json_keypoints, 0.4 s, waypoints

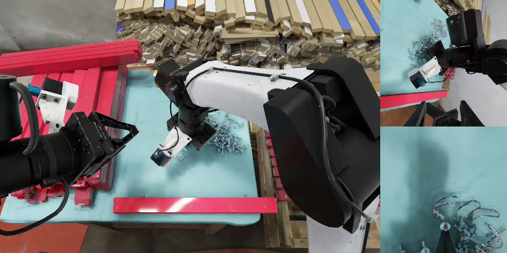R 304 11 22, -5 4 -100, 67 74 -1, 1. L 218 116 233, 53 -58 -62, 18 -64 75, 43. Camera 56 5 569, 48 1 -88, 1 -100 0
{"right": {"points": [310.0, 6.1, 142.0, 296.7, 2.9, 22.3, 310.7, 18.2, 22.2]}, "left": {"points": [154.7, 185.4, 307.6, 224.2, 96.1, 256.7, 212.7, 136.3, 209.6]}}

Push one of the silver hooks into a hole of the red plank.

{"right": {"points": [280.3, -53.0, 203.9, 249.1, -9.0, 96.2, 264.9, 3.1, 98.4]}, "left": {"points": [154.9, 185.6, 307.7, 224.3, 96.7, 256.3, 213.0, 136.2, 210.0]}}
